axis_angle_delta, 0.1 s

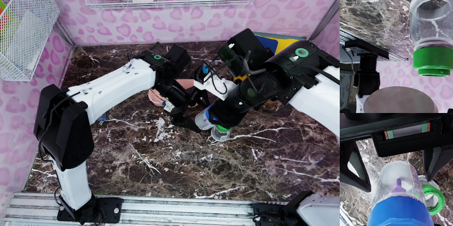R 239 -90 230, 16 32 -93, 79 -61 -8, 52. L 256 -54 158, -38 -69 -62, 89 -46 -4, 81. Camera -4 -8 699, 46 9 -88, 4 -100 -8

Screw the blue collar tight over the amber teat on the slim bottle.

right position: 0.0 0.0 0.0; rotation: -0.93 0.27 0.24 0.1; gripper: 1.1
left position: 0.0 0.0 0.6; rotation: -0.42 -0.91 0.01 1.3; gripper: 8.2
